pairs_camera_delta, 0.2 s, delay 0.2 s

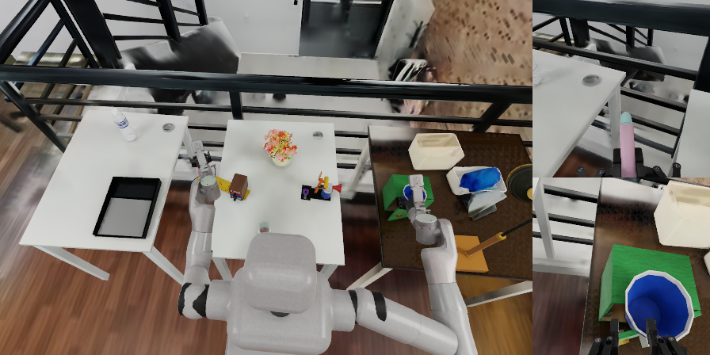R 563 86 1184, 21 -32 92, 96 -9 -25, 29. L -300 -101 1328, -35 -56 75, 93 -32 20, 13. Camera 1279, 0 -52 -85

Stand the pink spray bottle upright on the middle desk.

R: position x=-1 y=-11 z=+21 rotation rx=+0.2 ry=+0.5 rz=+0.7 grip=-1 | L: position x=+54 y=-46 z=+8 rotation rx=+0.3 ry=+5.3 rz=+8.3 grip=-13
